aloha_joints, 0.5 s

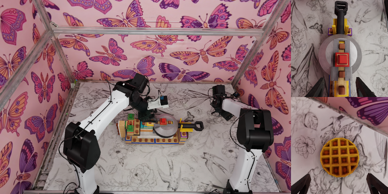R joints -3 120 82 -26 34 49, 473 -417 54, 34 -57 -75, -85 -52 0, 93. L joints -30 106 101 -63 33 54, 322 17 211, 0 -62 -78, -100 0 0, 53. Camera -116 71 879, 64 -1 -77, 0 -100 1
[-0.523, 1.845, 1.759, -1.106, 0.568, 0.936, 0.56, -0.051, 2.100, 1.437, -0.451, 0.599, 0.850, 0.99]

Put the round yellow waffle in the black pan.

[-0.524, 1.831, 1.751, -1.093, 0.586, 0.938, 0.57, -0.050, 2.107, 1.441, -0.432, 0.659, 0.860, 1.00]
